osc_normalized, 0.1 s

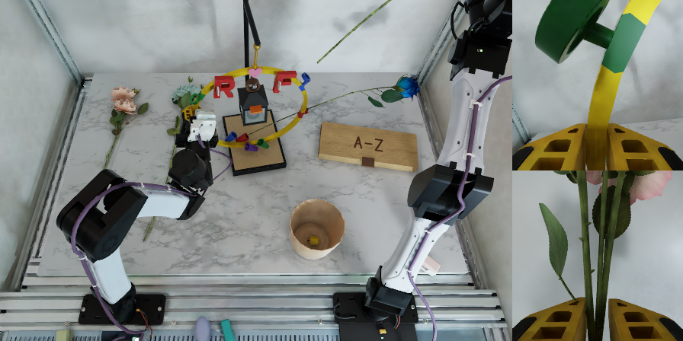R 554 -417 585, 92 6 39, 33 -68 -66, 12. L 423 136 242, 97 14 20, 19 -95 -26, 10. Camera -158 -9 950, 50 -1 -87, -1 -100 1

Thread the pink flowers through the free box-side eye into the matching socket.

[0.019, 0.003, -0.030, 0.004, 0.020, 0.006, 1.00, 0.000, 0.000, 0.000, 0.000, 0.000, 0.000, 1.00]
